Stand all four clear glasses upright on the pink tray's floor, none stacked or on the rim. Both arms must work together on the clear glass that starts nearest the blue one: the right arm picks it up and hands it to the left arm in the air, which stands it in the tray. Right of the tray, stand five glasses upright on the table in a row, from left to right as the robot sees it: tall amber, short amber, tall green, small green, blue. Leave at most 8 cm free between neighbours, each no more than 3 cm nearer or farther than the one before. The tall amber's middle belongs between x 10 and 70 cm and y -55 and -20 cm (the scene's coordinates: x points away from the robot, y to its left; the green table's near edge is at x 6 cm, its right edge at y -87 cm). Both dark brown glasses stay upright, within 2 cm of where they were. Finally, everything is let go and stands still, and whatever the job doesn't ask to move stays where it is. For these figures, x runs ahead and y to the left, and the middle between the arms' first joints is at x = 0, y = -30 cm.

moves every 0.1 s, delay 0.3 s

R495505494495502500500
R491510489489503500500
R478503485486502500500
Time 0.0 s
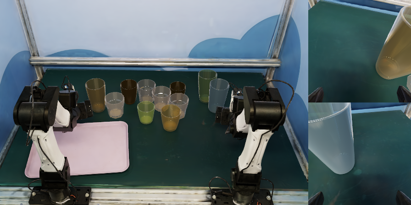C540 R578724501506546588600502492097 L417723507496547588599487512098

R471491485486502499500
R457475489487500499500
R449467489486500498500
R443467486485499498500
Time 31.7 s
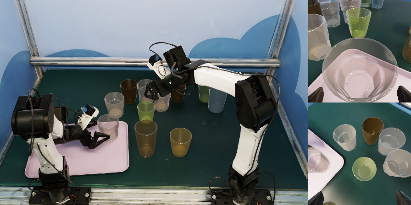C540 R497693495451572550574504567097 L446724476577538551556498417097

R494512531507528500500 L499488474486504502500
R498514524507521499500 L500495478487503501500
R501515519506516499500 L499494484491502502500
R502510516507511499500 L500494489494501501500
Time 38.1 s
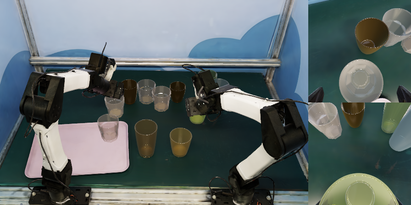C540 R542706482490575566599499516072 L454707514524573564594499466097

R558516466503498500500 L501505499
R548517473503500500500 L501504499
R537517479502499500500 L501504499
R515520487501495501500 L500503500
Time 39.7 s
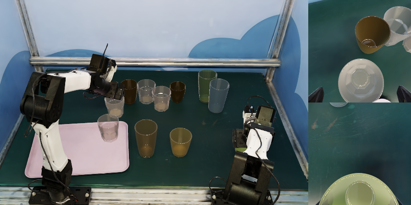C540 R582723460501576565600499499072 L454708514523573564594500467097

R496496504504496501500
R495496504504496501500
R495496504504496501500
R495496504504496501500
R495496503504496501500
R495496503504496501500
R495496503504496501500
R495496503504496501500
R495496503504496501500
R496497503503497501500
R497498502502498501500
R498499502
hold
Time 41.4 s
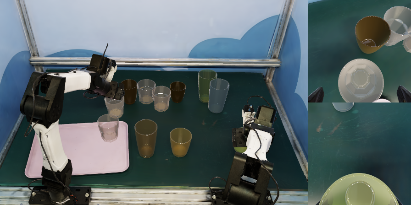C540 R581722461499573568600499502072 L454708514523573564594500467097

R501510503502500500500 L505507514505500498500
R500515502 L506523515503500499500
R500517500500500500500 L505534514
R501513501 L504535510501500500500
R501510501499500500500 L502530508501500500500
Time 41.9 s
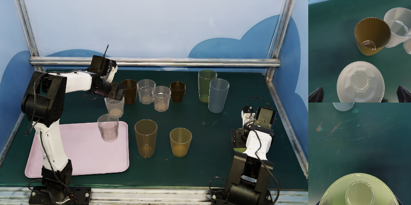C540 R581724461498573568600500503072 L455711515523572565594500467097

R501506501500500500526 L502518507502500500494
R500506499498500500526 L502511507502500499494
R500506496497501501516 L501504505502500499489
R500505496497501501500 L501501504502500500489
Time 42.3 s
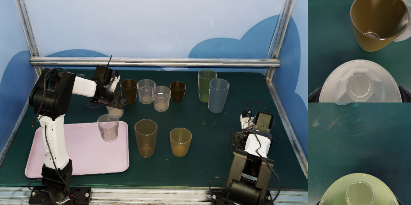C540 R581728461498573568600500503076 L456724517522574563594500467096

R501497499496502501500 L500501500500500500489
R502490502496502501500 L499504497498500501489
R503473510496504501500 L497497494496501501489
R504458519497505500500 L496490491495501501494
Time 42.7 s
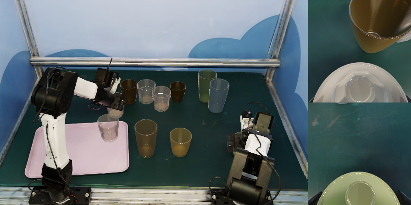C540 R581729461498573568600500503097 L456726518523573564594500467082

R497444531499504500500 L493472489495503501494
R492441538499503499500 L490455487496504501494
R477449541499500500500 L486440483499509500504
R467458542499497500500 L480431482502512499500
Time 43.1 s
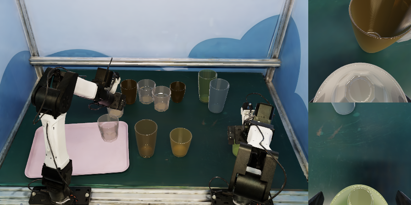C540 R581720466497573568600500503097 L456726517522574563594500467082

R454472541498493500500 L468437469503518499500
R447479542498490499500 L462447456502523499500
R443483543499487499500 L459461444502528499500
R441485544501486499500 L462474436502531500500
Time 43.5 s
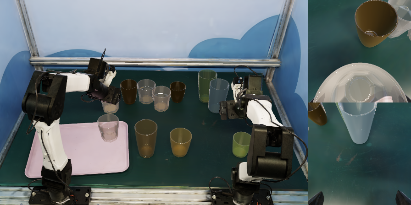C540 R570704482490572568599501513097 L451712512526576560592499461082

R441487545502485499500 L472493435501530500500
R439487545502483499500 L481504438502527499500
R438488545502482499500 L492516451503523498500
R436488544502480500500 L499521464504518498500
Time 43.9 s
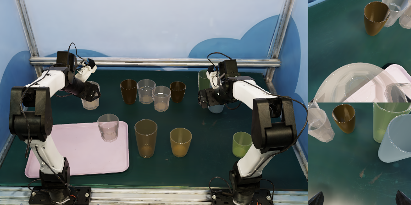C540 R550702495477575562595502533097 L433700500535574558584502446082

R435490541501480500500 L505526478503514497500
R435493539500479499500 L507529486503510497500
R435496536499479499500 L506522495504507497500
R435499534497479498500 L505517499504505497500
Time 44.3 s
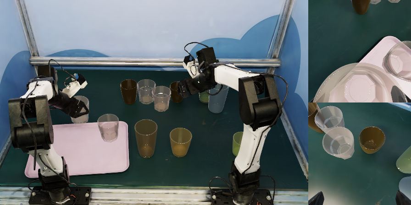C540 R530701511466575556586501551097 L426708486543575550575501434082

R438499534498481498500 L504509502504504496500
R440499534500483499500 L504505502504504496500
R453505525500487499500 L504500501503503496500
R464511518500490499500 L504497501503503496500
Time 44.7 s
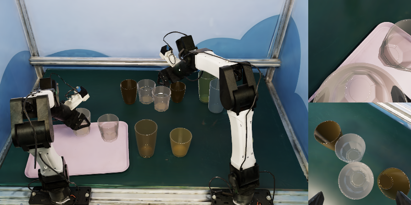C540 R511699525455574550575501566097 L427718482545576547572500430082

R480519507498493498500 L504494500503503496500
R488522502497496498500 L504494500502503496500
R494520497496498498500 L504495499501502496500
R495516497497498498500 L504495498501502496500
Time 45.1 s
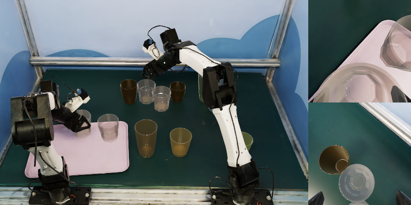C540 R492700539446571546564499577097 L427721482546575547571501430082

R496511496498499498500 L504495498501502496500
R496509497 L504495498501502496500
R496508497 L504495498501502496500
R497508497 L504495498501502496500
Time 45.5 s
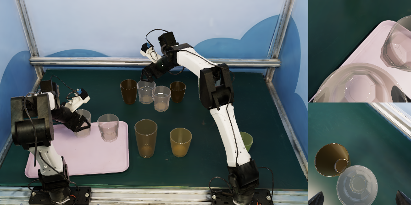C540 R491704539446572543562500578097 L427721483546575547571501430082

R497508497 L504495498501502496500
R497508498 L503496498501502497500
R498508498 L502497499
R498508498 L502498499
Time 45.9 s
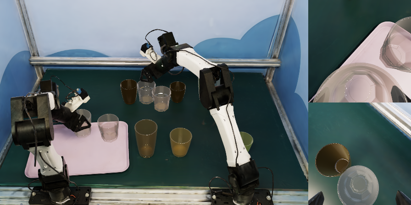C540 R491704539446572543562500578097 L427720483547574548571501429082

R497508498 L501498499
R498508498 L501498499
R498508498 L501499499
R498508498 L501499499
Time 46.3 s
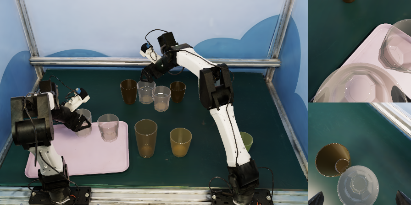C540 R491704539446572543562500578097 L428720483549573548570500428082

R498508498 L501499499
R498508498 L501499499
R498508498 L501499499
R498506498 L500499499
R498506498
R498506498
R499506498
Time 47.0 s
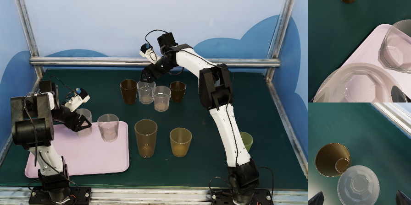C540 R490705539446573543562500578097 L428720482549573548570500428082

R499506498
R499506498
R499506498
R499506499
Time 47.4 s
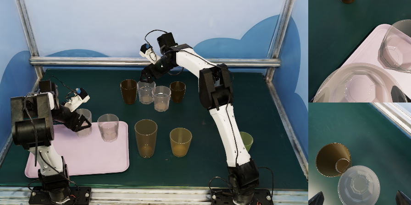C540 R490705539446573543562500579097 L428720482549573548569500428082

R499506499
R500505499
R501503500
hold
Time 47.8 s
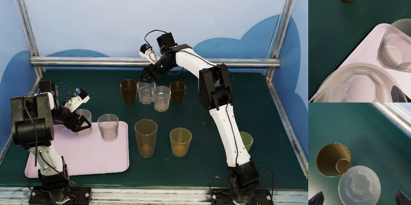C540 R490705539446573542562500579097 L428720482550573547569499428082

hold
R501507501501500500500 L500506503
R501512503502499501500 L499513504502500501500
R499523504 L500518503
R497526506502500501500 L500522499500500500500
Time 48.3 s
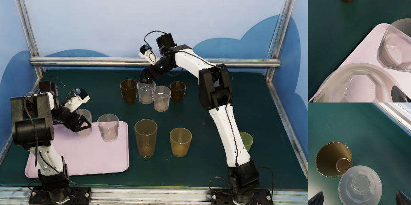C540 R490706539446573542561500579097 L428720482550573547569499428082

R495523508502500501500 L501517499500500500517
R494525508 L500511500500500500517
R494523506 L502507497500501500511
R494520504 L503508491497502500500
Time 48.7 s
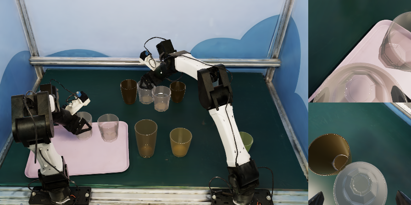C540 R490714539446574541561500579097 L428724482550573547569499428084

R495515503500500500494 L500505481495503499500
R496511503500500500494 L497502471493504499500
R498507503500500500489 L487487466495503499500
R498501503501500501489 L480474466497502499500
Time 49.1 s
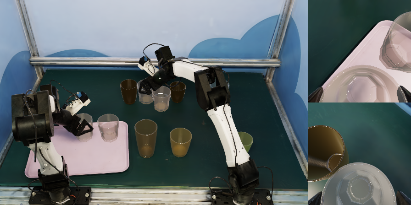C540 R488722540446574541561500579096 L428724482550572547568500427097

R498497502501500501489 L478465471499501500500
R499498501500500501489 L482465475499501500500
R500490501500500501489 L491474477498502499500
R500483501500500502494 L495482479497502498500
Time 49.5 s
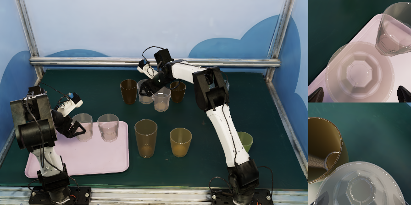C540 R488725540447575540561501580082 L421718476550573547570499428097

R501467501500500503494 L499489483496502498500
R502451503501500505494 L500491487497502499500
R502425506505501508504 L502495490497502499500
R502407508508501510500 L503498492498501499500
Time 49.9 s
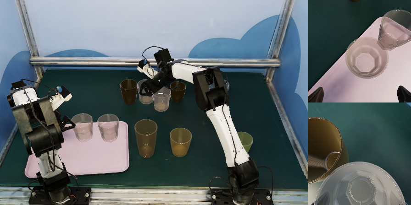C540 R488725540447575539561501580081 L414709472548572550571502429097

R507398503509502511500 L504500493
R510390498511502512500 L504500495
R512402487509502511500 L503501495
R510412481508502509500 L503502495497500498500
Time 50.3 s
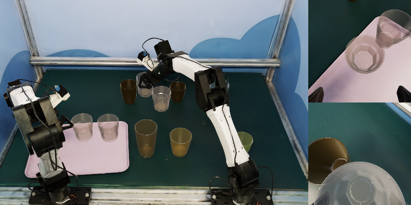C540 R487713541444573541560501580081 L414707471548573549570502428097

R508429480506502508500 L503502495498500498500
R507447480504502506500 L503502496498500498500
R507463483502502505500 L503502496
R506469486501501504500 L503502496
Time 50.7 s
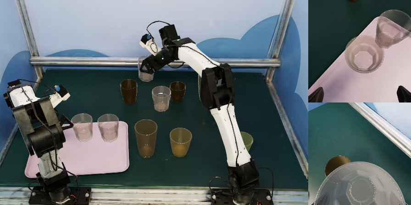C540 R489694540441566546561499579081 L414707471548572549570502428097

R504469490502501504500 L503502496
R503467492504501504500 L503502496
R502466493504501505500 L503502496
R502465494505501505500 L503502496
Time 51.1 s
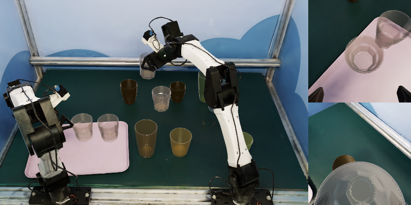C540 R491688536441566547562500578081 L414706471549572549570502428097

R502465494505501505500 L502502497
R502465494505501505500 L502502498
R502465494505501505500 L501501498
R501464495505501505500 L501501498
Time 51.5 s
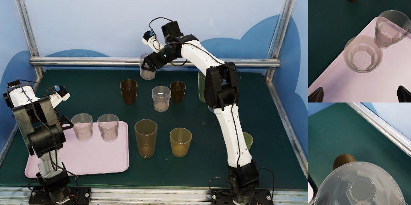C540 R491688536441566546562501578081 L414707470549572549570501428097

R501464495505501505500 L501501498
R501464495505500505500 L501501499
R501464495506500505500
R501464495506500505500
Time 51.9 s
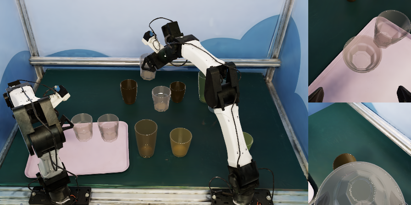C540 R491688536441566546563501578081 L414707470549572548570500428097

R501464495506500505500
R501464495506500505500
R501464495506500505500
R501467496505500504500
R500476497504500504500
R499489500
R499498502
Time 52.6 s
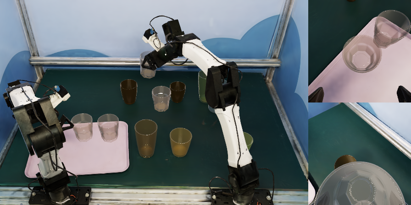C540 R492684535440564548563500578081 L414707470549572548570500428097

R499501503
R499501503
R499501503
R499501503
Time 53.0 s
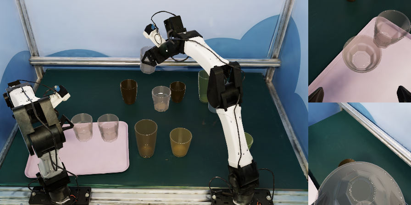C540 R492679534438561549562500578081 L414707470549572548570500428097

R499501503
R499501503
R498499497502503502500
R497498492504506503500
R494501472502508502500
R490496458502510500500
R483489442502512499500
R480487435501514498500
R478493431500516497500
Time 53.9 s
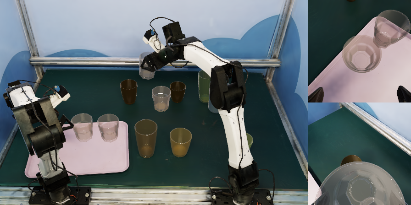C540 R490683528440563550565502576081 L414707470549572548570500428097

R480501432499517497500
R481512434497519496500
R482518437497520495500
R481525439497520495500
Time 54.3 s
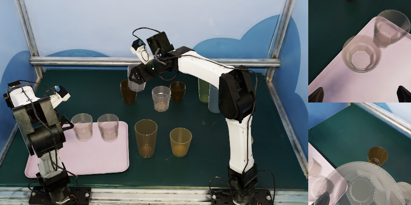C540 R479680502443564552569502573081 L414707470550572548570500428097

R483532439496520495500
R483541442497518495500
R481547446497517495500
R482558459498515494500
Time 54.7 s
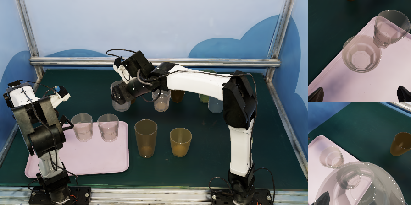C540 R466684476448567553574504567081 L414707470550572548570500428097

R485567470499513492500
R496568487501511492500
R504563499503510493500
R508551508504509494500
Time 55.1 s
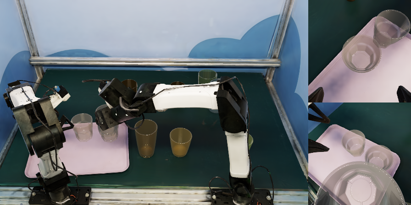C540 R455694454452570553578508562081 L414707470550572548570500428097

R507541510505507495500
R506531510505506495500
R508528509505505495500
R508523509505504494500
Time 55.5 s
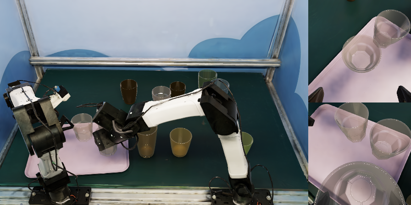C540 R454711449458574553582506558081 L414707470550572548570500428097

R509520508505504494500
R509518508505504493500
R509517508504504493500
R510518508504504493500
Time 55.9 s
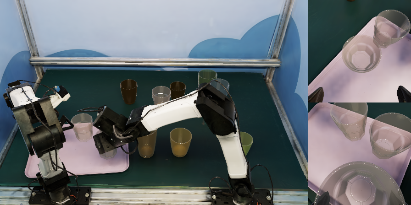C540 R454714450458573553582506557081 L414707470550572548570500428097

R510518508504504492500
R510518508504504492500
R510518508504504492500
R510517508504504492500
R510517508504504492500
R509514507504503493500
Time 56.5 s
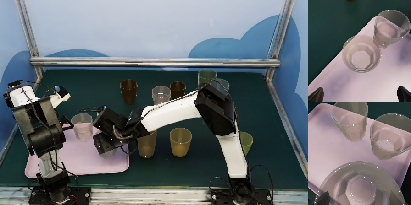C540 R454714450457573554582507556081 L414707470550572548570500428097

R509510506504503494500
R509509506503503495500
R509509505503502495500
R508510505503502495500
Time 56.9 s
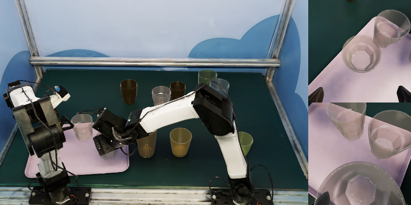C540 R454716450459573555583505556081 L414707470550572548570500428097

R508510505503502495500
R508509505503502495500
R508509505503502495500
R508509505503502495500
R508509505503502495500
R508509505503502495500
R508509505503502495500
R506508504502502496500
R505506502501501497500
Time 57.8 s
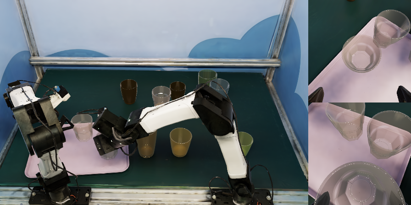C540 R454717451460573555583504555081 L414707470550572548570500428097

R504504501
R503503501
R503503501
R503502501
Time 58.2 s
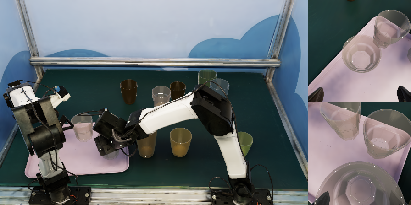C540 R455718452462573557584501554081 L414707470550572548570500428097

R503502501
R501508501
R500513501501500500500
R501518501
R501520501501500499500
R499516501
R498511502
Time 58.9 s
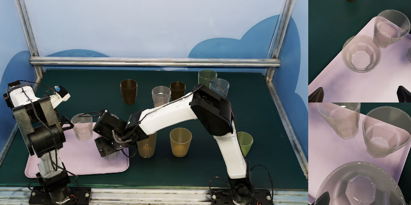C540 R456720452462573557584501554081 L414707470550572548570500428097

R499506501501500500517
R500505501500500499517
R503507500500500497512
R506508499499500495500
